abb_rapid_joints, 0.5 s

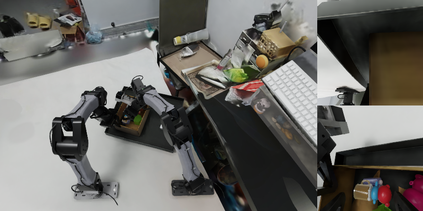R joints 30 127 103 -47 -36 -32, 378 102 81, -8 64 -77, 91 -27 -32, 73. L joints -3 109 78 -67 29 -68, 309 139 75, -15 -46 -87, 93 -37 3, 3. Camera -85 -50 945, 51 -3 -86, -3 -100 2
T_ROB_R: MoveAbsJ [30.0,127.0,102.6,-47.3,-35.8,-32.2], vmax, fine, tool0;
T_ROB_R: g_MoveTo 72.8;
T_ROB_L: MoveAbsJ [-2.8,108.5,77.9,-67.3,28.7,-68.5], vmax, fine, tool0;
T_ROB_L: g_MoveTo 3.4;

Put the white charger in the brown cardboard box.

T_ROB_R: MoveAbsJ [27.6,115.1,105.0,-59.4,-23.5,-10.8], vmax, fine, tool0;
T_ROB_R: g_MoveTo 52.5;
T_ROB_L: g_MoveTo 0.0;
